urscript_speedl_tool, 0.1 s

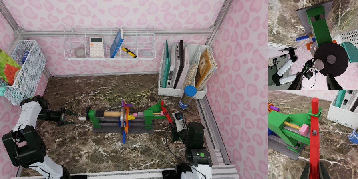R 205 804 335, -32 53 78, 93 1 38, 16. L -325 806 364, 82 56 10, 7 -27 96, 40. Camera 979, 0 82 57, 100 0 0

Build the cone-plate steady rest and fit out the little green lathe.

speedl(in_tool([0.000, 0.000, 0.000, 0.00, 0.00, 0.00]), a=5) # right
rq_move(216) # right
speedl(in_tool([0.029, -0.016, 0.001, -0.05, -0.01, -0.09]), a=5) # left
rq_move(144) # left
